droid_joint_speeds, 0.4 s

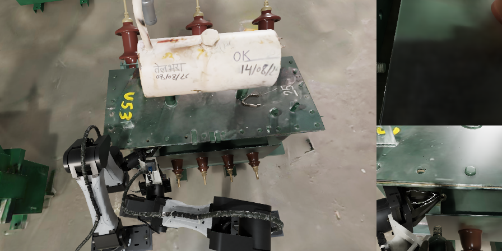R joints 76 105 55 -13 57 60, 225 91 32, 87 4 -49, 3 -100 -2, 15. L joints 3 140 28 85 60 103, 337 104 -76, 50 -84 -22, -26 10 -96, 8. Camera 58 -22 803, 38 -2 -92, -10 -100 -1

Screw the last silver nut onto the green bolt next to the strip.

[-0.23, -0.51, -0.19, -0.06, -0.51, -0.61, 1.00, 0.02, -0.01, -0.02, 0.00, 0.01, 0.00, 1.00]
